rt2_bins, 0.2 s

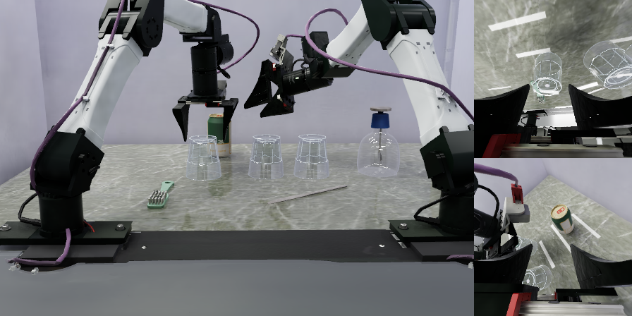R 515 -16 144, 40 88 -28, 80 -48 -37, 86. L 391 108 97, 11 -3 -99, -14 -99 1, 86. Camera -705 46 303, 97 -1 -23, -1 -100 0

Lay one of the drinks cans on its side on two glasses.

0 133 131 121 122 108 131 0 126 135 141 127 127 128 0
